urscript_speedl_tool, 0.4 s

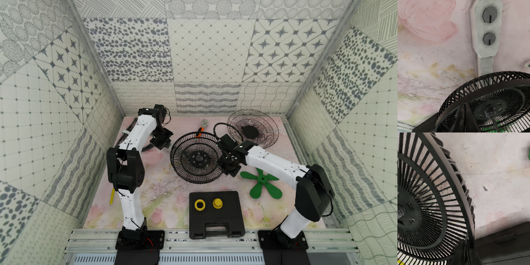R 122 767 386, -20 97 15, 77 25 -59, 4. L -160 736 503, 16 99 4, 62 -13 77, 0. Camera 875, 1 78 63, 100 -1 0

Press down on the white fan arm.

speedl(in_tool([0.000, 0.000, 0.000, 0.00, 0.00, 0.00]), a=5) # right
rq_move(255) # right
speedl(in_tool([0.112, 0.057, 0.045, -0.03, -0.04, -0.02]), a=5) # left
rq_move(255) # left
